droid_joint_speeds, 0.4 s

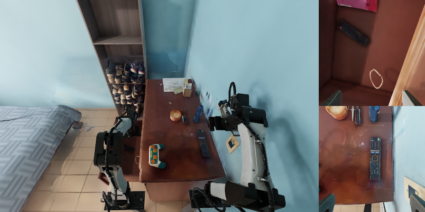R joints -14 77 98 -85 -7 -10, 270 -274 305, 45 1 -89, -3 -100 -2, 94. L joints -2 104 72 -48 -4 -14, 363 231 56, 16 7 -98, 21 -98 -4, 75. Camera -96 43 839, 70 -1 -72, -2 -100 0

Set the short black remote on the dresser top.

[0.00, 0.00, 0.00, 0.00, 0.00, 0.00, 0.00, 0.07, 0.20, -0.24, 0.53, -0.20, -0.58, 0.20]
